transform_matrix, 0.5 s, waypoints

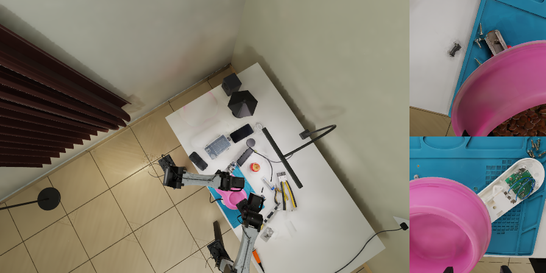R 267 -80 152, 2 2 -100, 4 -100 -2, 37. L 240 109 112, -1 1 -100, 32 -95 -1, 12. Camera 207 216 1360, 7 12 -99, 85 -52 -1
right matrix: 0.999 0.038 0.021 0.267 0.038 -0.999 0.023 -0.080 0.022 -0.022 -1.000 0.152; gripper: 0.037
left matrix: 0.946 0.325 -0.015 0.240 0.325 -0.946 0.008 0.109 -0.012 -0.012 -1.000 0.112; gripper: 0.012

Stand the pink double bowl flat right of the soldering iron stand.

right matrix: 0.999 0.035 -0.015 0.261 0.035 -0.999 -0.004 -0.082 -0.015 0.004 -1.000 0.144; gripper: 0.036
left matrix: 0.942 0.335 -0.010 0.240 0.335 -0.942 -0.001 0.111 -0.009 -0.003 -1.000 0.114; gripper: 0.005
